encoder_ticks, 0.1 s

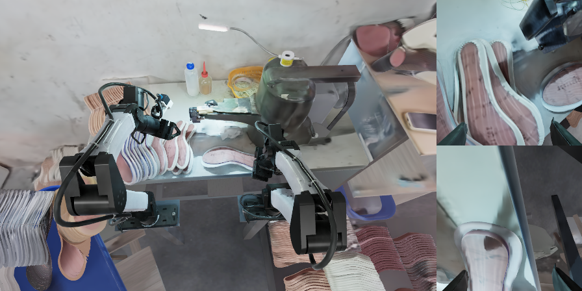R joints 0 53 22 -46 -12 105, 158 -185 37, 22 21 -95, -95 25 -17, 75. L joints -1 76 53 -45 29 21, 285 134 138, 31 -49 -82, -51 -81 29, 73. Camera -187 -16 838, 49 -3 -87, -7 -100 0
2048,2656,2301,1523,1916,3243,75,2034,2917,2646,1533,2381,2287,73

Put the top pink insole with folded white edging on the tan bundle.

2076,2583,2388,1415,1925,3271,76,2079,2947,2673,1522,2371,2221,70
